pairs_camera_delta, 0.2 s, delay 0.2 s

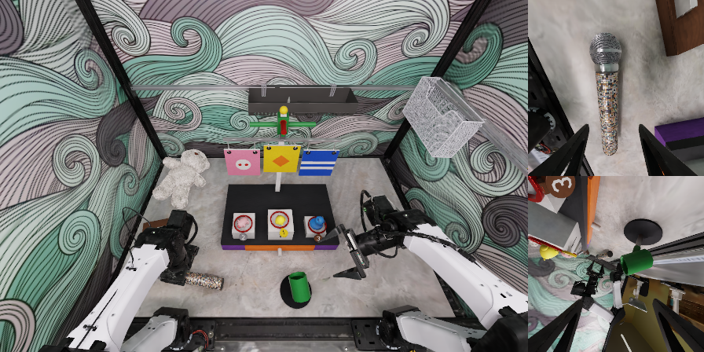R 187 230 615, -81 46 36, 36 88 -30, 97. L -250 290 678, -12 59 80, 18 -78 60, 65. Camera 792, 0 -65 -76

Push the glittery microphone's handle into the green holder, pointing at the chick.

R: position x=+0 y=+4 z=-3 rotation rx=-3.1 ry=-0.6 rz=+0.5 grip=+1 | L: position x=+1 y=+9 z=-4 rotation rx=-2.9 ry=+0.4 rz=-0.2 grip=+1
